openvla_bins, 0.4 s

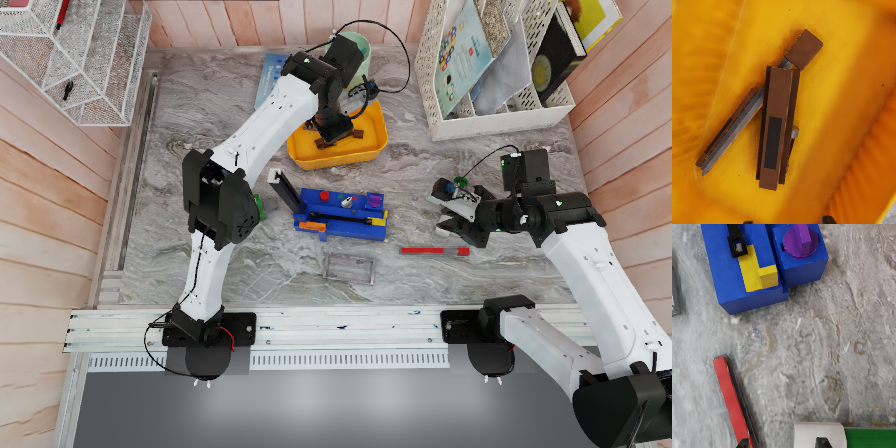R 221 -10 716, -52 4 86, 39 -88 27, 29. L -9 -219 798, 10 4 99, 52 85 -9, 28. Camera 808, -1 -30 -95

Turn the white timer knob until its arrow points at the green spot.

128 128 128 128 128 128 81 146 201 128 94 115 119 80
